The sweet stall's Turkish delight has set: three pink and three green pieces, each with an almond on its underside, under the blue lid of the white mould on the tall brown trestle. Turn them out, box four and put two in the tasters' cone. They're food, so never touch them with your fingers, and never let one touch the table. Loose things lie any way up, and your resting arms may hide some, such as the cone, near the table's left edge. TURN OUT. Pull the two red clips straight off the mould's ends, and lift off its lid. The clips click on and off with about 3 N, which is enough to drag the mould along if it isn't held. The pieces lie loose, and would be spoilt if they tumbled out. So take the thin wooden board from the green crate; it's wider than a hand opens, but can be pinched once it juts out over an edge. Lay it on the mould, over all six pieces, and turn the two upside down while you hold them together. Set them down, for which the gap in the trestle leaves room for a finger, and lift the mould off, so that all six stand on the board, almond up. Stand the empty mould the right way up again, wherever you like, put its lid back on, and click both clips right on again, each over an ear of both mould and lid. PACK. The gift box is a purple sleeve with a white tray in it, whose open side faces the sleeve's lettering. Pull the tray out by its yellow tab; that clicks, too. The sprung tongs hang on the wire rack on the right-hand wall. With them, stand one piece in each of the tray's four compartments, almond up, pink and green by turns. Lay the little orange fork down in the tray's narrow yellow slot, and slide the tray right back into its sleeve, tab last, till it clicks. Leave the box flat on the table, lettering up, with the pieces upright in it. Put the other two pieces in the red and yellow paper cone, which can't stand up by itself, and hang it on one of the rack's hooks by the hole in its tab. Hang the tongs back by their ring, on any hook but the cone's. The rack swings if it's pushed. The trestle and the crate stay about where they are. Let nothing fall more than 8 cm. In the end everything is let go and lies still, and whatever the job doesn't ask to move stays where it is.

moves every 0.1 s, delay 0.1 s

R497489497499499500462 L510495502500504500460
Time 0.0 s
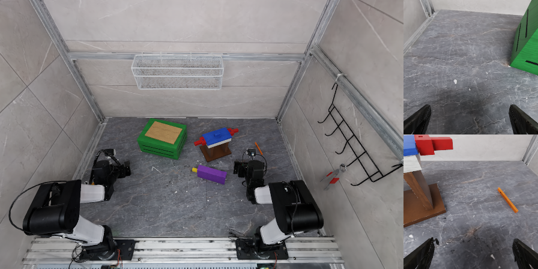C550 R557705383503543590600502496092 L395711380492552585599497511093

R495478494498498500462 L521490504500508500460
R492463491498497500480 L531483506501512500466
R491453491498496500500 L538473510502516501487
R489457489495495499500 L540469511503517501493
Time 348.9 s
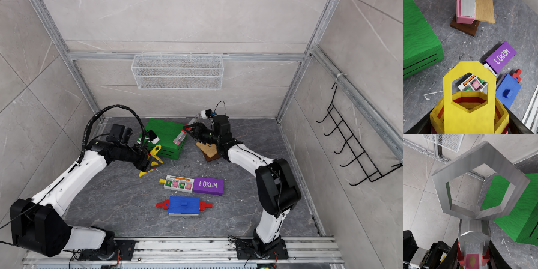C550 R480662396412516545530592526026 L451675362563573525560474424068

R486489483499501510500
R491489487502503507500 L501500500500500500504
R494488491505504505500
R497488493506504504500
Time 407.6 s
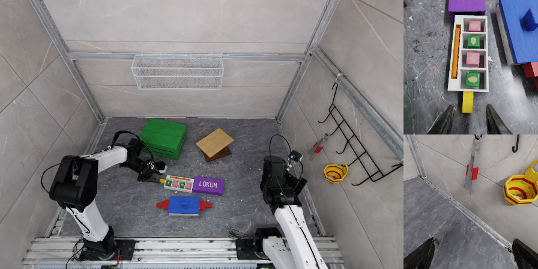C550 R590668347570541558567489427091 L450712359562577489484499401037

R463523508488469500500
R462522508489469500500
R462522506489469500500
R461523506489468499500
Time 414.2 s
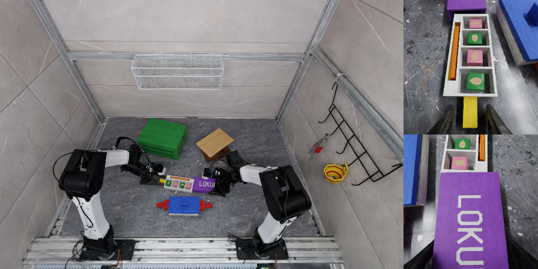C550 R509719355436577505512504599074 L451720360573567486482500402037

R502506496500500499491 L500505497
R502506496499500499491 L500504497
R503506496499500499491 L501502498
R503506496
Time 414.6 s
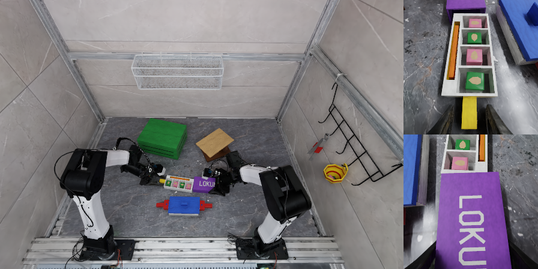C550 R509719355436577505512503599070 L451721360574565486482499402037

R503506496
R502506496
R502506496
R502506496
R503506496
R503506496
R502506496
R503506496
R503506496
R503506496
R503506496
R503506496
R503506496
R503506496
R503506496 L500501500500500501470
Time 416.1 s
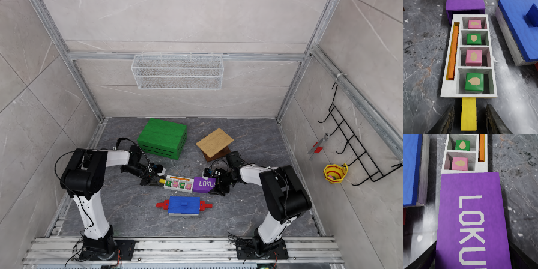C550 R509719355436576505512503599070 L451721360575565485482498402037

R503506496 L500501500500500501470
R503506496 L500501500500500501486
R503506496 L499501500500500501493
R503506496 L499501500500500501493
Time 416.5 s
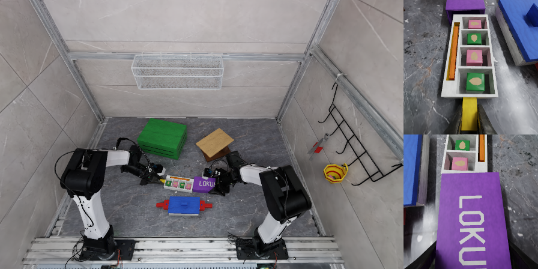C550 R509719355436576505512503599070 L451721360575565485482498402015

R503506496 L499501500500500501493
R503506496
R503506496
R503506496 L495500500
R503506496 L490500500500499502490
R503506496 L491496498501497504490
R503506496 L492493496501495507490
R503506496 L494489493502493510490
R503506496 L495486494502492512490
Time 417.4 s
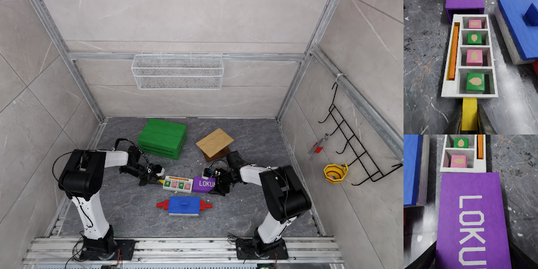C550 R509719355436576505512503599070 L450720359574566487485498401015

R503506496 L496485496502491513490
R503506496 L497485498502490512490
R503506496 L497485498502489512490
R503506496 L496485498502488512490
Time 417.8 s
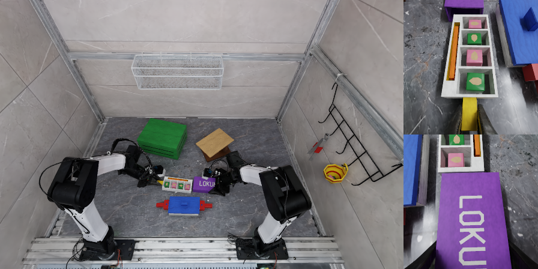C550 R509719355436576505512503599070 L449716356568573492492497400016

R503506496 L496489500502491509490
R503506496 L496493502502493506490
R503506496 L497496504502495504490
R503506496 L497497504502497503490
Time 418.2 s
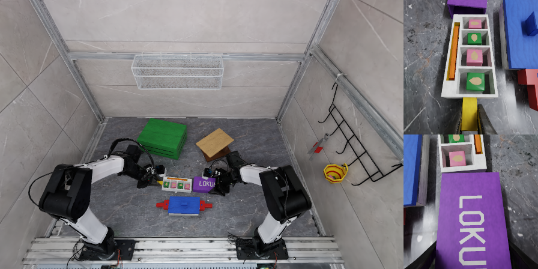C550 R509719355436576505512503599070 L449714354563578496499496400016

R503506496 L497497504503498503490
R503506496 L497497505503498503490
R503506496 L497497504503498503490
R503506496 L498498503502499502490
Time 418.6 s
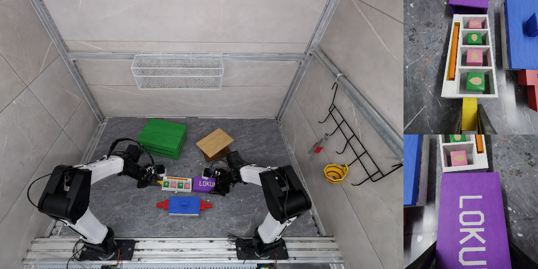C550 R509719355436576505512503599070 L449713354562579497500496400016

R503506496 L499499502
R503506496
R503506496
R503506496
R503506496
R503506496 L502500502
R503506496 L504500503
R503506496 L507500504
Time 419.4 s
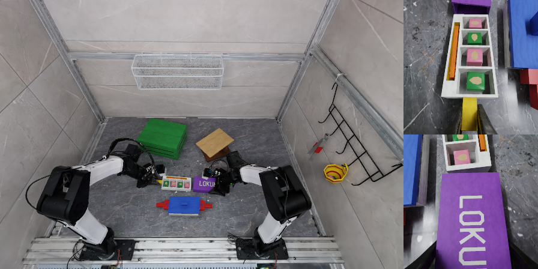C550 R509719355436576505512503599070 L449713355561579499501498400016

R503506496 L508500504501501500490
R503506496 L509500505
R503506496 L509501505
R503506496 L506501505
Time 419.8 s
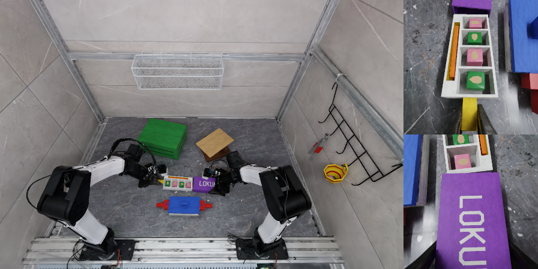C550 R509719355436576505512503599070 L450713355560580499501499400016

R503506496 L504501505
R503506496 L503501505
R503506496 L503501505
R503506496 L502501505
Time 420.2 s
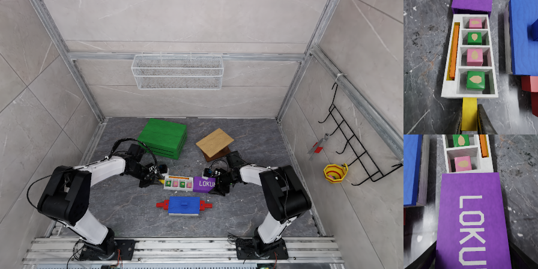C550 R509719355436576505512503599070 L451713355560580499501499400016

R503506496 L502501504
R503506496 L501501502
R503506496
R503506496
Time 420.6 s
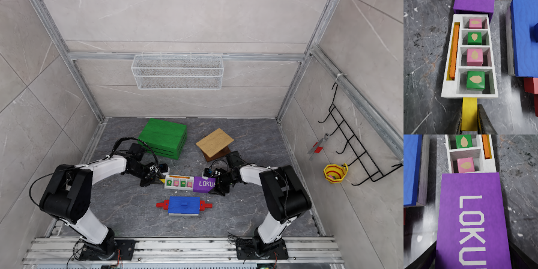C550 R509719355436576505512503599070 L452713356561580499500499400016

R503506496
R503506496
R503506496
R503506496
R503506496 L500499500
R503506496 L500497500
R503506496 L500495500
R503506496 L500493500
R503506496 L500492499
R503506496 L501491498
R503506496 L501491495
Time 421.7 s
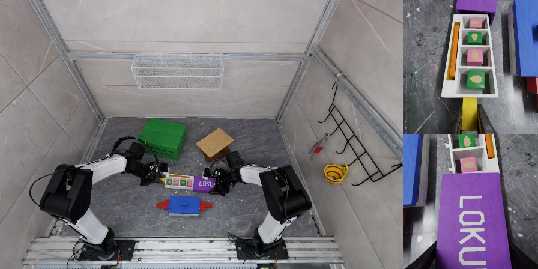C550 R509719355436576505512503599070 L452712357560580500501499400016

R503506496 L501492494
R503506496 L501492492
R503506496 L501492491
R503506496 L501492490
R503506496 L501493488
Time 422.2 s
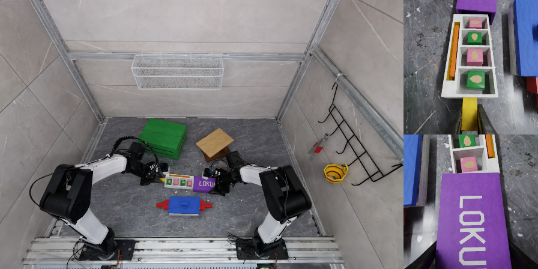C550 R509719355435576505512503599070 L452712357559580500500500400016

R503506496 L501493488
R503506496 L501494488498500497490
R503506496 L501494489498500497490
R503506496 L501494490498500497490
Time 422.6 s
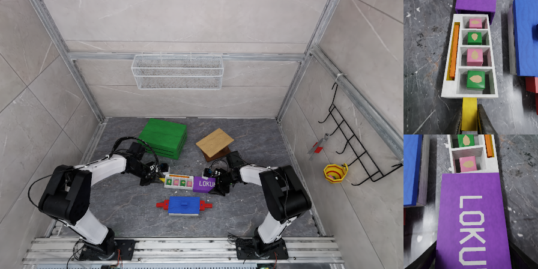C550 R509719355435576505512503599070 L452712357559581501500500400016

R503506496 L501494490498501497490
R503506496 L501494490498501497490
R503506496 L502494491498501497490
R503506496 L503494494499500497490
R503506496 L503495497500500497490
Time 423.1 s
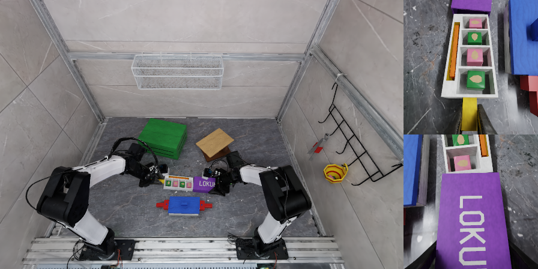C550 R509719355435576505512503599070 L451711355559581500501499400016

R503506496 L503496498500501497490
R503506496 L503497499500501497490
R503506496 L504498499
R503506496 L504498499
R503506496 L504498499
R503506496 L503498499
